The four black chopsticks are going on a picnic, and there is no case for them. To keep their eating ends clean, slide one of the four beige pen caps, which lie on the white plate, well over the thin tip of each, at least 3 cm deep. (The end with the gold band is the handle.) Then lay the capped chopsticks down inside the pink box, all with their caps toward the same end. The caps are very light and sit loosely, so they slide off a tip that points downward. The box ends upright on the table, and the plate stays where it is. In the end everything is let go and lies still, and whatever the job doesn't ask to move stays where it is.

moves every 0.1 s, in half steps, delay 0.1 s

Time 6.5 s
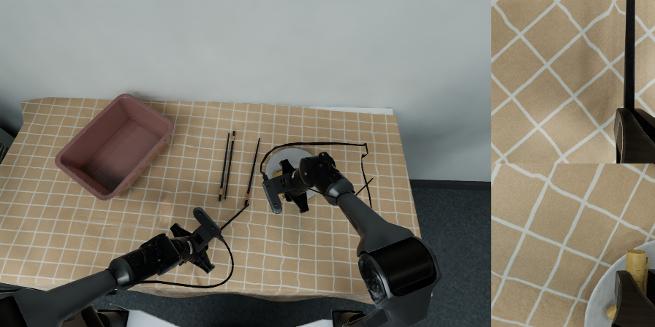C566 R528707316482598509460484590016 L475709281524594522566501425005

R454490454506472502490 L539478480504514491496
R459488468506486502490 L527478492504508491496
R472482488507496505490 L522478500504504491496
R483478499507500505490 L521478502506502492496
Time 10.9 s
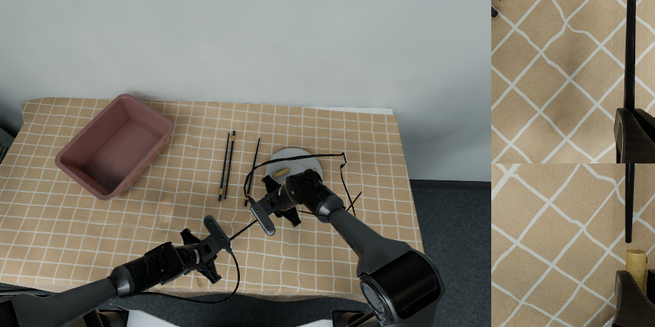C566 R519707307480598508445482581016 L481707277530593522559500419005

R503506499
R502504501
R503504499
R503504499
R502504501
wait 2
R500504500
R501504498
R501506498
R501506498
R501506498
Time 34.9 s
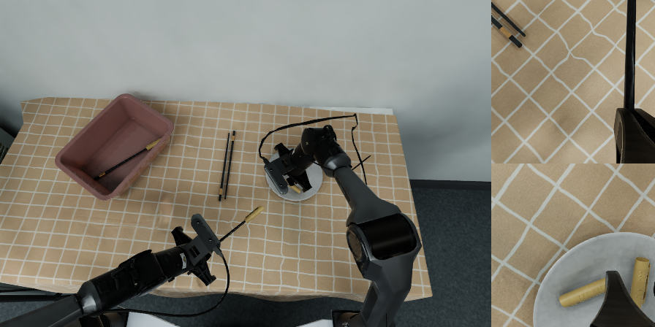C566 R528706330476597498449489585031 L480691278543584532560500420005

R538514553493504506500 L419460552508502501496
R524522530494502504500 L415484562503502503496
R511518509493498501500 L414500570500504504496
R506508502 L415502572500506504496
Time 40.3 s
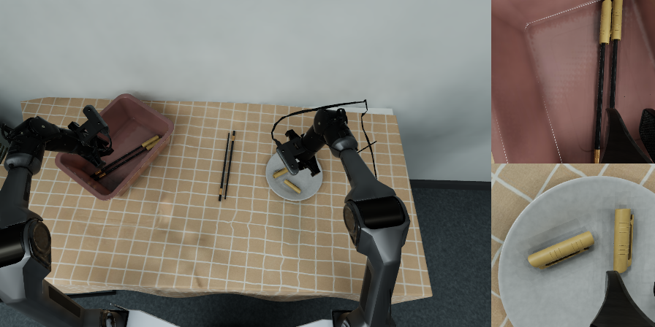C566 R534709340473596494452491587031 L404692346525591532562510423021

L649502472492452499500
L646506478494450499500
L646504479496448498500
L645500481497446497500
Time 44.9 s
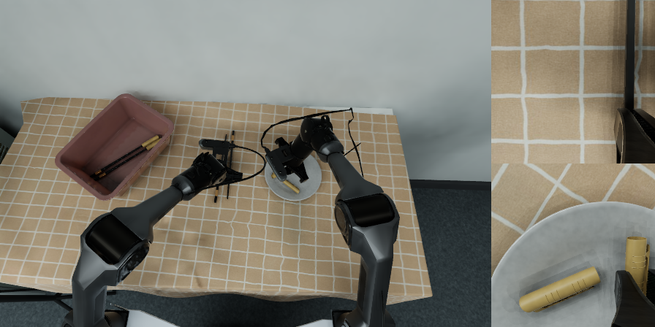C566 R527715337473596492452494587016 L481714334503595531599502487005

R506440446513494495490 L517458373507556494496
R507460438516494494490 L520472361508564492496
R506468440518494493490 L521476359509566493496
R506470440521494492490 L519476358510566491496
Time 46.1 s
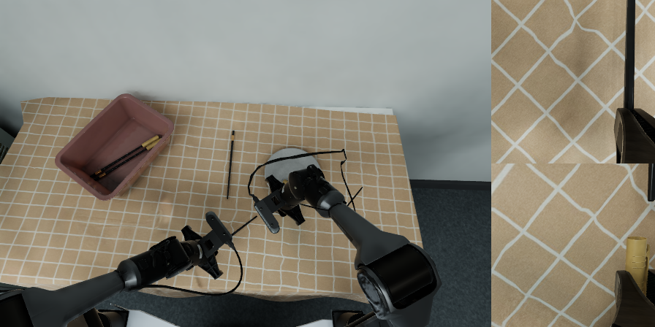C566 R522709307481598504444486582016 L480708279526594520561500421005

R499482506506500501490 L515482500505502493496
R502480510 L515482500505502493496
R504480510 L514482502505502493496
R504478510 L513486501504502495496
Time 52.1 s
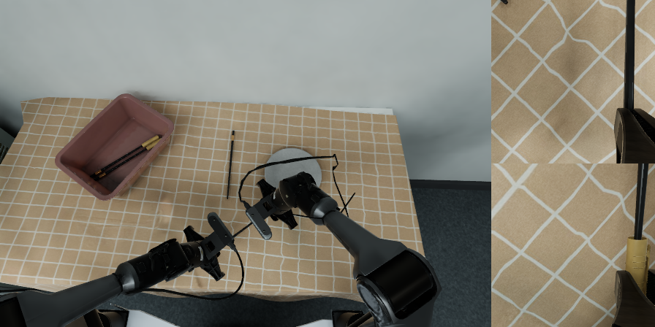C566 R517707305481598507441483579016 L482706279529593522559500420005

R486502487497500501490
R472504479
R462504471497500503490
R459504469
R462504471496502505490
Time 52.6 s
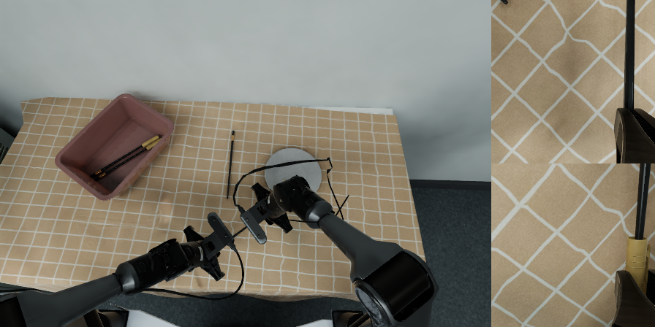C566 R512708302480598506440483578016 L482706279529593522559500420005

R462504473496504505490
R475502483
R487502490
R495502496499502502521
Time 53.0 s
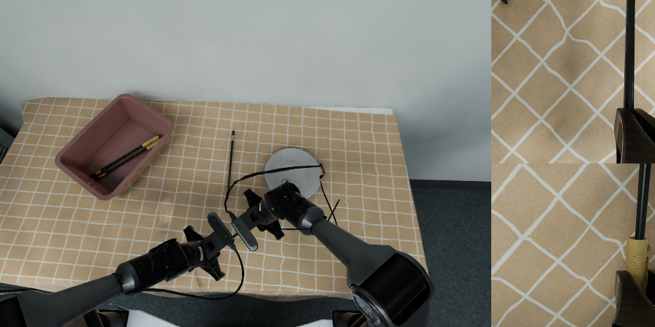C566 R507708298479598505440483579016 L482706279529593522559500420005

R496502498499502502521
R496502498497502501514
hold
hold
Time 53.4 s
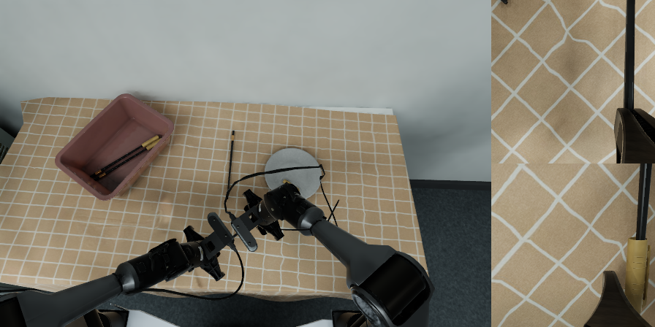C566 R507708298479598505441483579035 L482706279529593522559500420005

hold
R511496509
R524490519
R546482535
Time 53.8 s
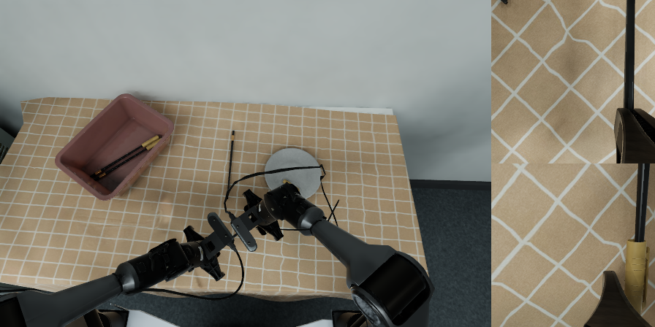C566 R507708298478598505441483579035 L482706279529593522559500420005

R565472547
R556472558500516500500
R539472567497534501500
R507482566494556504500
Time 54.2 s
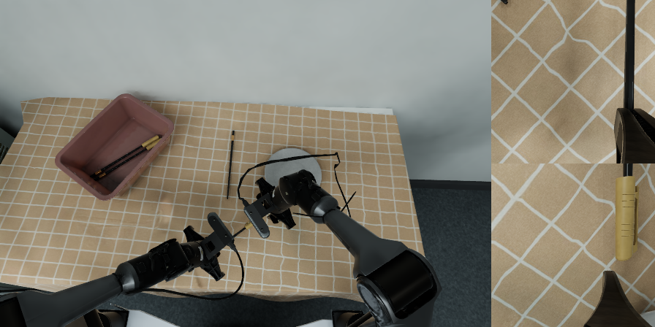C566 R515705306478597506446483582035 L482706279529593522559500420005

R488494560491570505500
R477504555490576504500
R472504555491578505500
R469504557493578506487 L502474501507500488496
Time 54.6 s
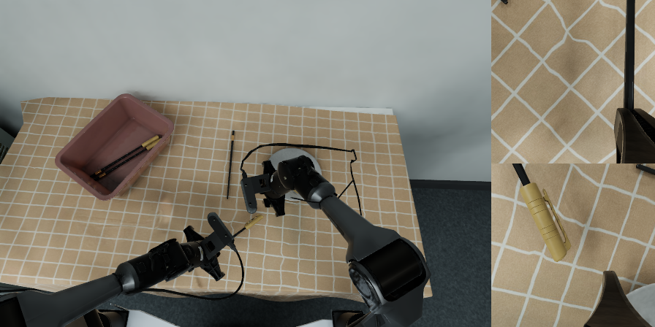C566 R513704316478597510482486597035 L482706279529593522559500420005

R466504555494578508487 L502448501516500478496
R466504555496578509493 L494412498522498474496
R467502558499576508500 L489392495525498478496
R466500559501574509500 L459404515523498486496
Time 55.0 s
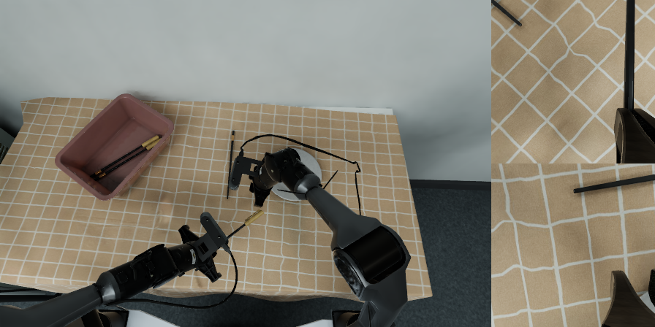C566 R508705322479597513521492597023 L482698279537589528559500420005

R468498560502574510500 L430426537518496494496
R468498560502572510500 L411460562512498503496
R468498560505572509500 L405488570506498507496
R469498558505570509500 L404502577504500506496
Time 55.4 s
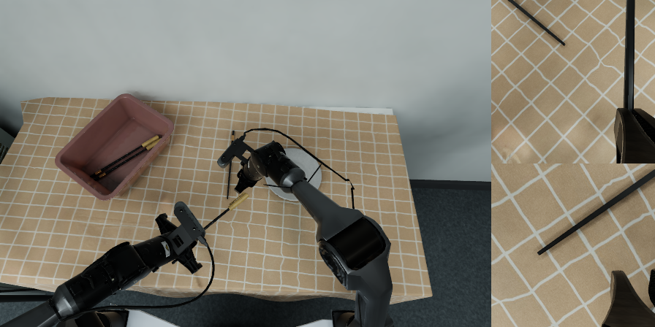C566 R502706331482596520560495580023 L473684285541582539561507421005

R470498555506570507500 L405504581504502506496
R473500554506570507500 L402504587504502506496
R474500552506570507500 L398504591504502506496
R476500551507570505500 L397506595504502506496
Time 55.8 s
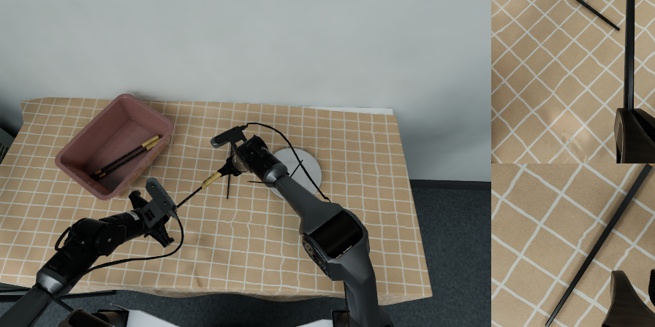C566 R495707340488595529589498546023 L453684301536583542562512423005

R477498549507568505500 L394506596504502506496
R483498540506558502500 L393506598502502505496
R487498536506550501500 L393506598502500505496
R493500527504538500500 L393506598503500503496
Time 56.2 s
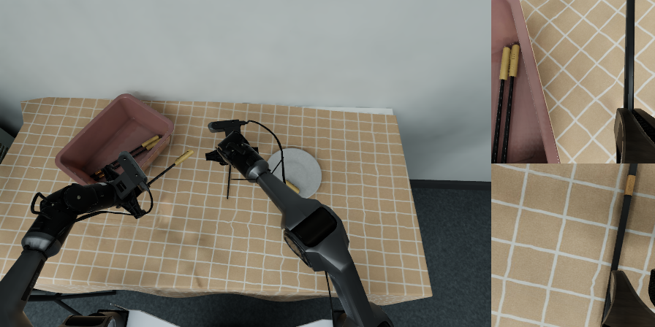C566 R490709348496594534599501511023 L435685317532584545561517423005

R497502523505530498500 L393506598505500504496
R502508516503520497500 L391506597505500504496
R504512510503510497500 L391506597505500504496
R506508507503504497500 L398506591503500503496
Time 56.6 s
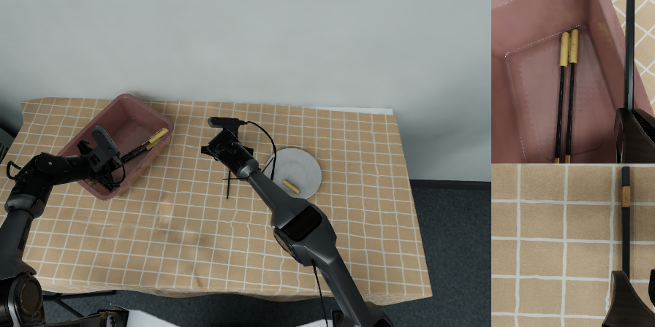C566 R488711350501594535600501495023 L415686335528583547561523424005

R506500507 L408506585501500503496
R506498507 L432506562501500503496
R504498506 L449508543
R504496506 L474506521
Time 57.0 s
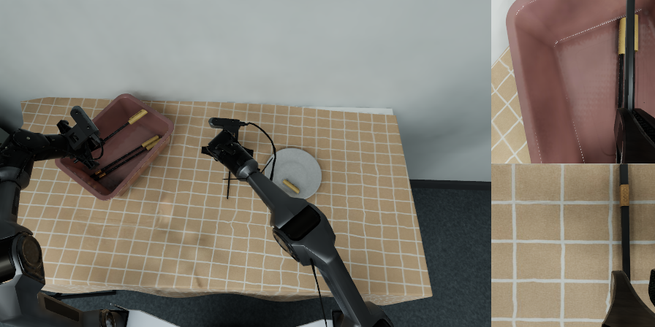C566 R488711350502594535600501493023 L400686348525583550561526426005

R504496506 L489506506
R504496506 L498506499
R503496503 L501504498
R501496503 L501504498
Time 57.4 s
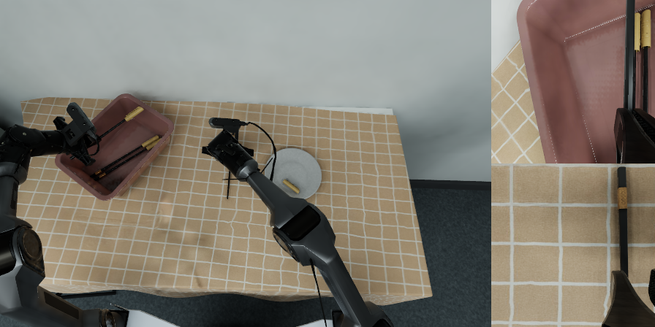C566 R489712351503593536600500493023 L398687350525583550561526425005

L499504497
R500496500 L499504497
R500496500
hold
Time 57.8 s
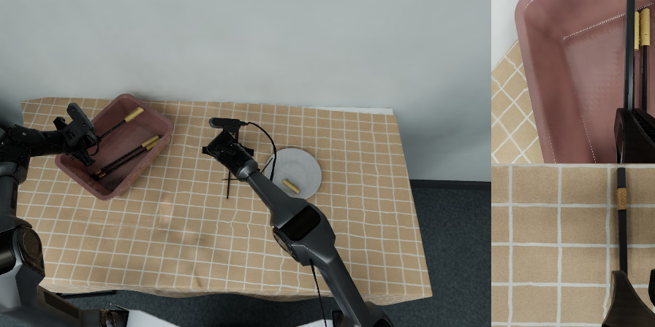C566 R489712351503593536600499494023 L398687350525583549561526425005

R499494502
R499494502
R500496500
R499496502
R499496502
hold
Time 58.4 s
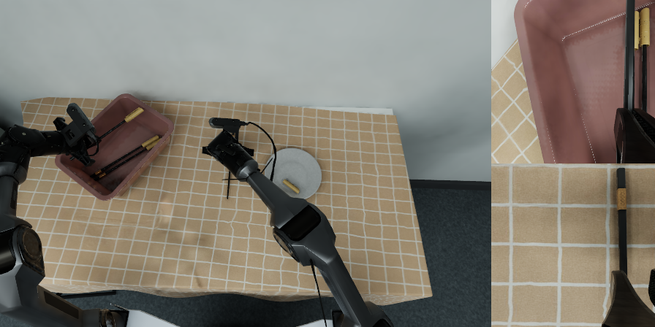C566 R489712351503593536600500494023 L398687350525583549561525425005

hold
R499520506 L499534502497500503496
R501542513500502500500 L499566502494500508496
R500552515 L500606500490498513496
R501560513 L497626501488498517496
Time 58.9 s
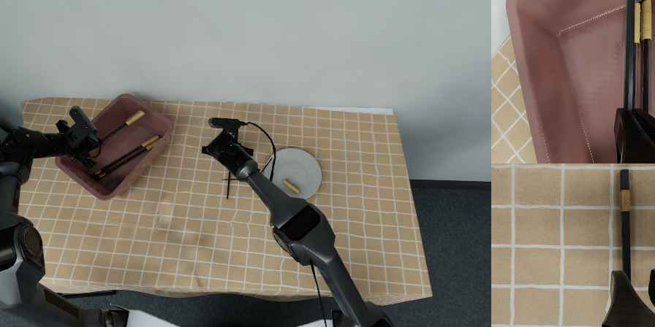C566 R488713352502593537600500494023 L397693350524585547561524425005

R503544508 L499612502491500516496
R503526508 L499590502495502513496
R504516506 L501562503499502508496
R507514505 L501548503501502507496
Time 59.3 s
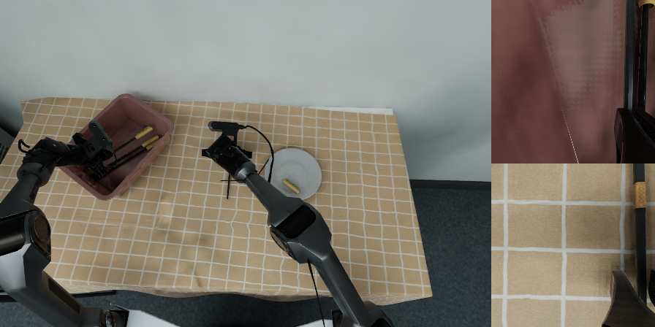C566 R488718352502593537600500494023 L397711349519589542560523424005

R507514505500502500477 L503530503
R507514505500502500477 L506516502
R506512502498502499491 L506506502
R504512500 L506502502
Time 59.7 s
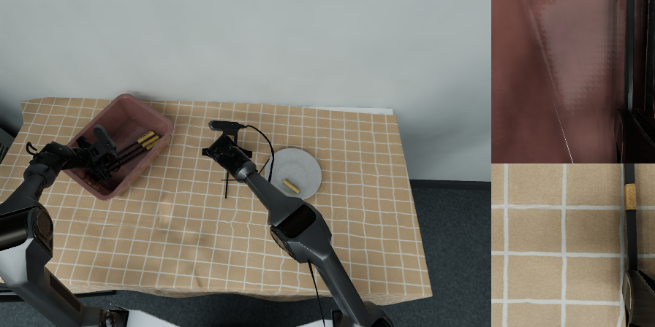C566 R488718353502593538600501494004 L397715349517589542559525423005

R505512498 L506502501
R504512495 L506502501
R503484493497496497496 L506502501500500500514
R504456491497492497496 L504500502500500500510
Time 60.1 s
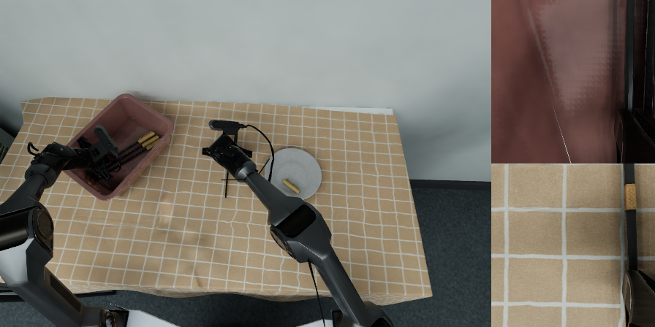C566 R488718354501593538600501493004 L397716349517589542559525423005

R494452473499460497496 L502474501500500500506
R480448459500432500496 L500450500
R465456448503408503496 L500410500
R455466446504396506496 L500378500
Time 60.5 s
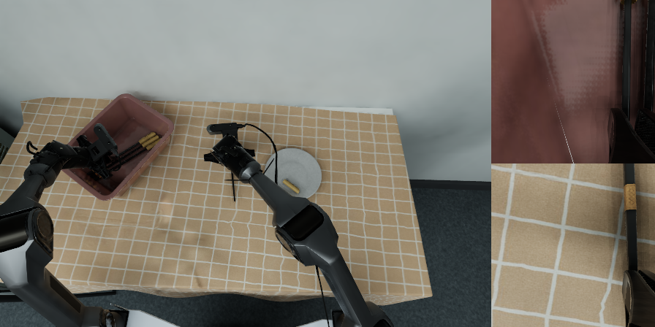C566 R489716349497594534599497516004 L398712350517589543559526423014

R456474444504396506496 L499378497
R458476445504396506496 L499388493
R460474446506398507496 L498418490
R458472445505396509496 L497440492
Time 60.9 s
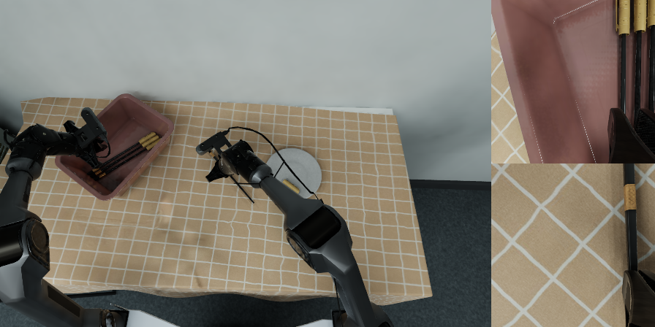C566 R484716339479595524574499567004 L398694351518589543558526423014

R459472443505394509496 L496466494
R461474438504392506496 L496480494
R465478435502396505496 L495488496
R465480439500402504496 L495490496
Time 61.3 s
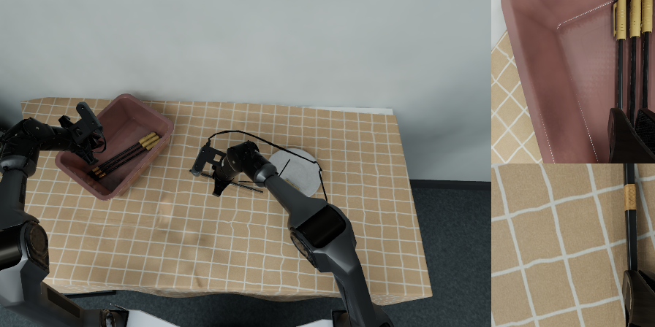C566 R479715331466594509525500597004 L398689350518589542558525423014

R471498451500424504496 L494488498
R476512459498440504496 L494488498
R481520472498464504496 L494490498
R485522485500482504496 L496494498
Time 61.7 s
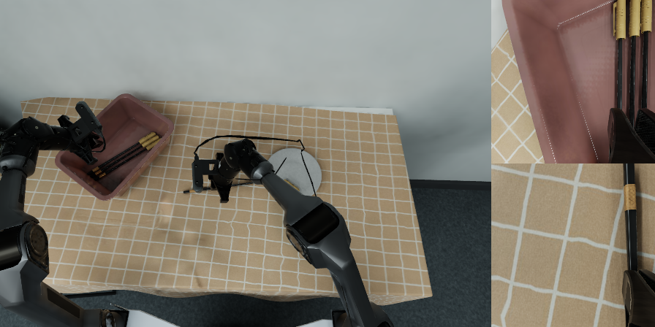C566 R477717325465594494485501599004 L398689350517589542558525423014

R488510488498492504496
R489508489498496504496
R490506487497496503518 L526502489499504497508
R492508488497496503518 L555504478495508496508
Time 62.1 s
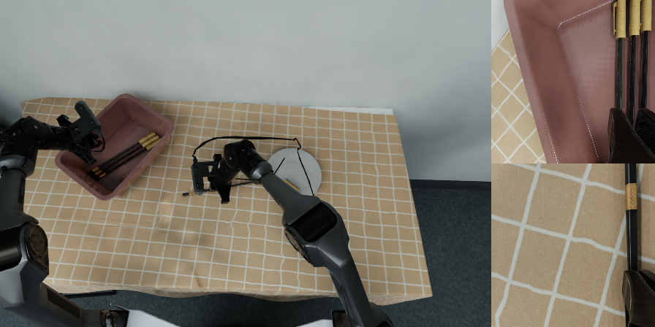C566 R476718324465593493480500598004 L398688350517589542558525423014

R494476489497498501513 L597508461491516496500
R496442490 L629514453487522495500
R545434491496520494509 L644516444485524494500
R589428495496540490508 L647518441483524495500
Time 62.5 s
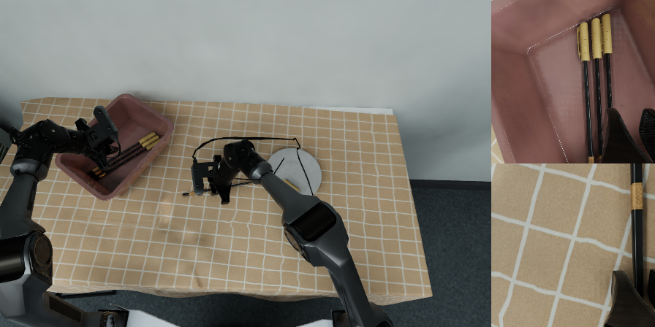C566 R476719323465593491480501598021 L410688345521590538553522418021

R629444498495556485500 L646518438483524495500
R650464505494564482500 L646518438482524497500
R655476507493568482500 L641526438482524497500
R654478507492568483500 L640534438482524497500
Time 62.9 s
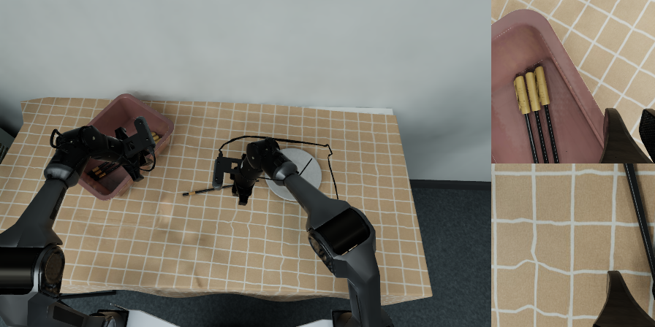C566 R497711321473596495510508599029 L438689336529592526540513409021

R654476505489568485500 L629558442484522497500
R654478505488568486500 L621582445483520499500
R640478503488562488500 L604596455485516500500
R624480499489554491500 L592594463487512499500
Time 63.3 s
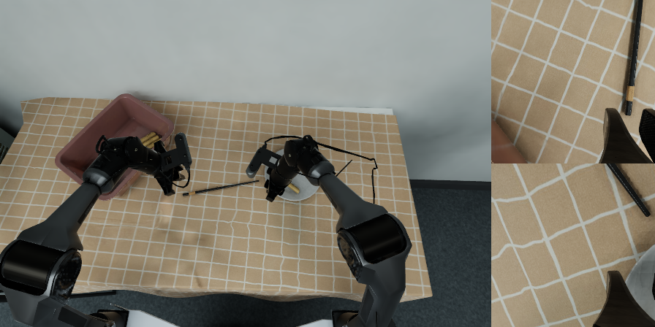C566 R523710322481598496547512587029 L459697326532594514527505404021

R589486495491538492500 L569572475492508499500
R560494493493526495500 L552554481494506499500
R528492495496512498500 L529534488
R511490494 L516522494
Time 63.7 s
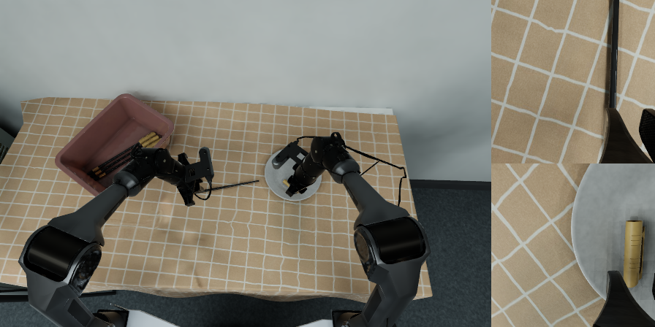C566 R538710323485599495566514574029 L469707322532594508521501402021

R502486496 L508516497
R502486496 L505514498
R500486496 L505514498
R500486496 L505514498
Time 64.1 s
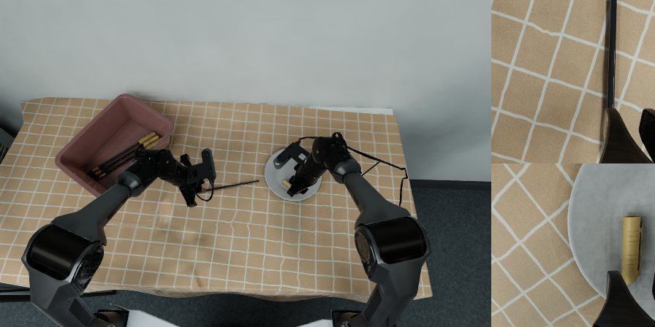C566 R538711323485599495567514573029 L470707322532594507520501402021

R500488496 L503512497
R501490498 L502508496
R501496498 L502504496
hold
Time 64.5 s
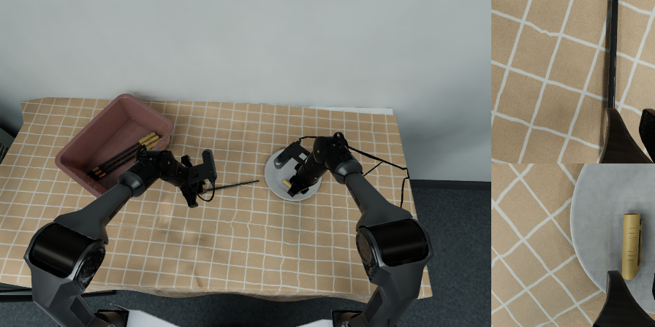C566 R538709322485599495567514573029 L471709322533594507521500402021

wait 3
R492514509 L503516508
R482528521 L509534515500504500500
R479538524502498501500 L510542517
R479544524 L512538518503506499500
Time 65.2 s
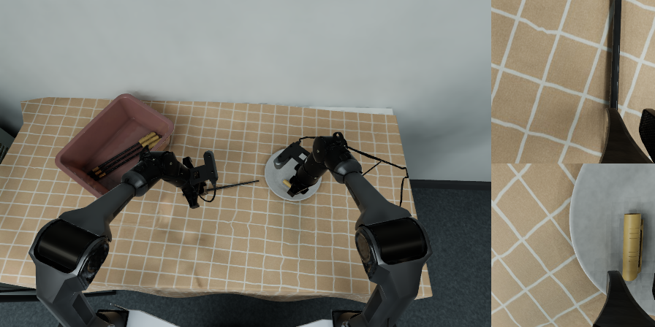C566 R538711323485599493567515573029 L471713322532594505521498402021

R481540520 L511526515
R484534517 L510520513
R486524513 L509510510
R489516511 L506504507
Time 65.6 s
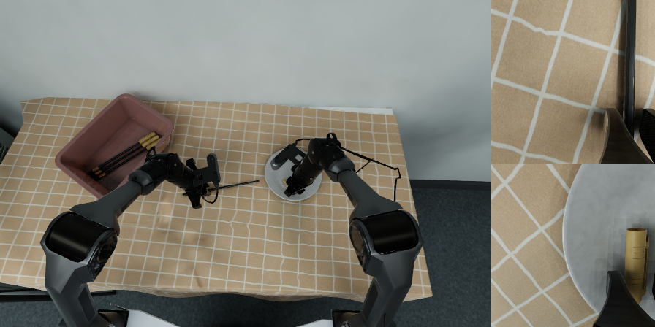C566 R537716324485599494567515573029 L472718324533594506519499402021

R491514507502498501492 L503504503500502500492
R491512505502498501492 L501506503500502500492
R491512505502498501495 L501506503
R491512505 L499506502
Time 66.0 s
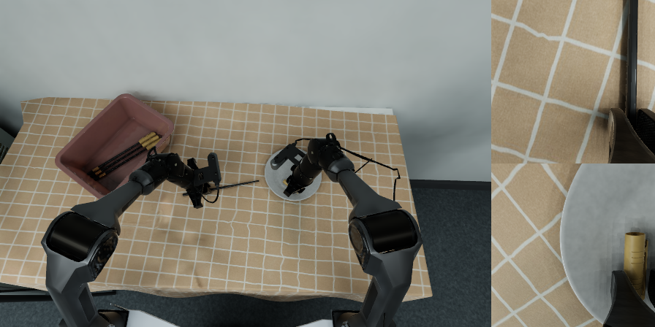C566 R537716325485599494567514573022 L473718324534594506519499402015

R492510503500498500487 L499506502500500500486
R493510501500498500487 L499506502500500500486
R494510499497498501492 L497504501
R496508498497500501493 L497504501
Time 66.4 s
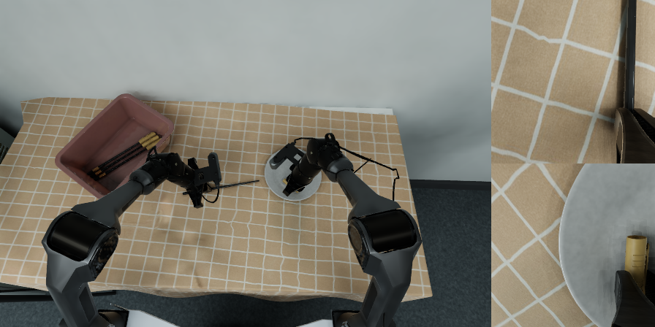C566 R536717325485599496566514574016 L473718324534594506519500402005

R497508497498500499493 L497504501
R500486496 L498478499
R500462496 L498454499
R495442487503474497490 L501436466500490500496
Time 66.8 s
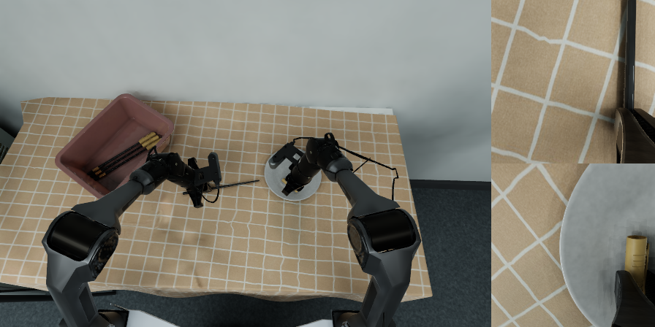C566 R535716326484599496566514574016 L473718324534594506519500402005

R493424480509450493490 L509420434501482498496
R490428476519426491490 L516432396502472496496
R490438476525412491490 L521456374502466496496
R492454473528406495490 L521472368503462497496
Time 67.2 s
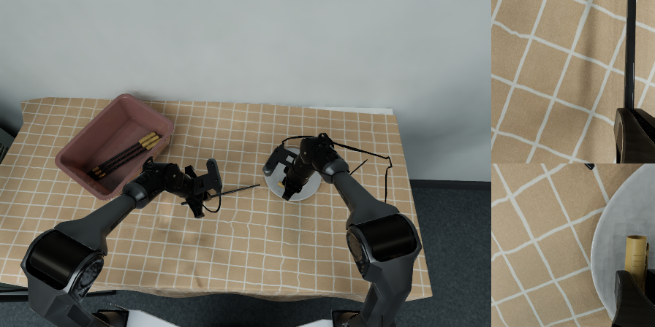C566 R532711322488599495543510590016 L475710312533594508528498404005

R493466471528406497490 L523476370504460495496
R491468475530406502490 L520476380505462493496
R488468477531406504490 L518476390505464493496
R486470477530410506490 L515478413505470493496
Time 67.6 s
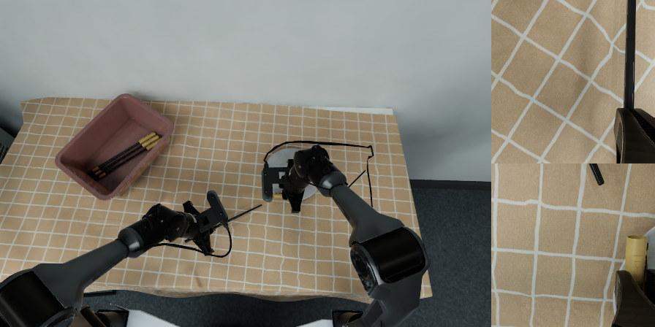C566 R530709316489599500491499600016 L478709290530594514547498412005

R483472478527418509490 L514478432507474494496
R472478475520438509490 L510478456507482494496
R464484472516456509490 L508480471505486493496
R465488474513478505490 L505480487505492493496
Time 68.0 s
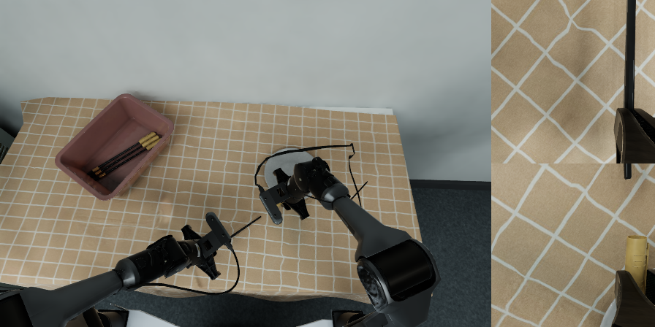C566 R526709311484599503449489586016 L480708278528594519557500418005

R471488481509492504490 L504482495504496495496
R485482494507500503490 L502482501504498495496
R496478500507502503490 L502482501504500495496
R502476505507504503490 L502482501504500495496
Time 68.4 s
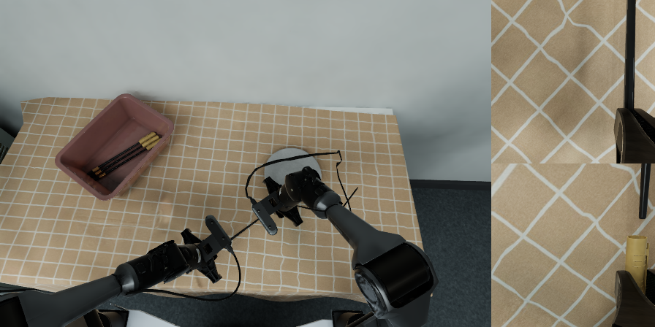C566 R521710307483598504443487581016 L480708277528594520559500419005

R504476506506504502490 L504482502504500495496
R504476506506504502490 L502486501
R504476506506504502490 L502492501
R505480504 L500496500
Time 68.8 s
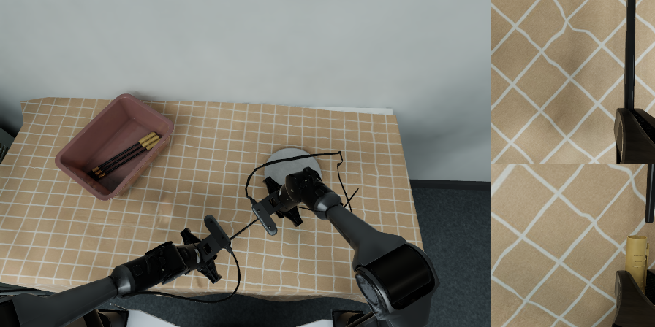C566 R521710307482598505443486581016 L480707277529593521559500419005

R504488502
R504494502
hold
hold
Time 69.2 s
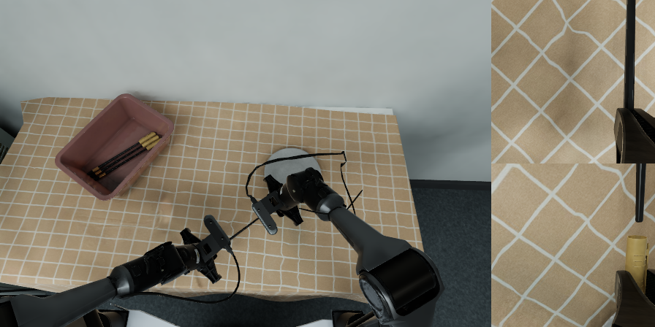C566 R521707308481598507444483581016 L481706277530593522559500419005

hold
R496500498500498500490
R492500494500496500490
R486498492500494500490
R484498491500494500490
R481500488500492500490
R481498488500492500490
R486498492
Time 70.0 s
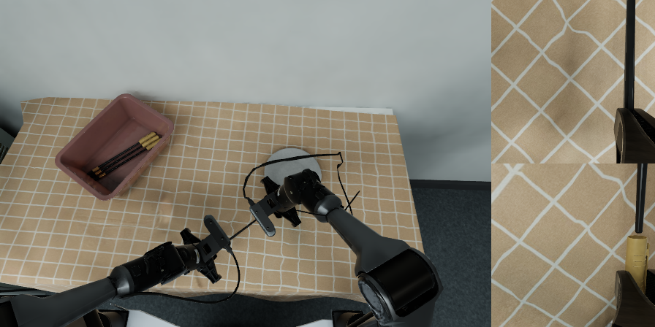C566 R519707306481598507442483580016 L480706277530593522559500419005

R492500494
R495500496
R497500497
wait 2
R483500488
R471500477499500502490
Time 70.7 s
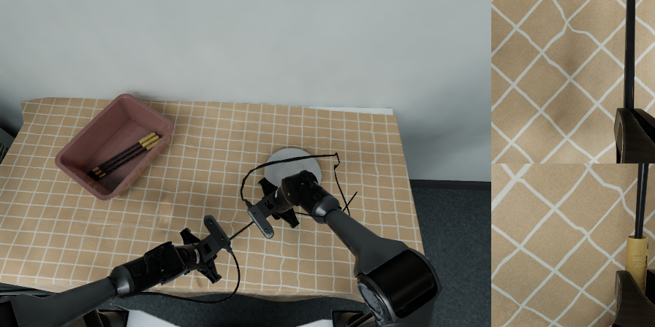C566 R517707306481598507441483579016 L480706277530593522559500419005

R459502469
R458502467498502504490
R461504468
R463504474
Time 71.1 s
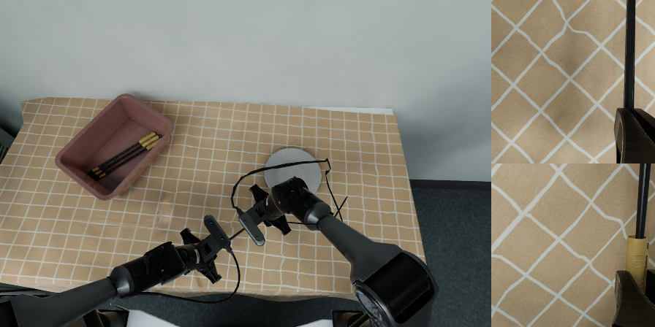C566 R511707300480598505440484578016 L481706277530593522559500419005

R477504484
R488502493
R496502498
hold
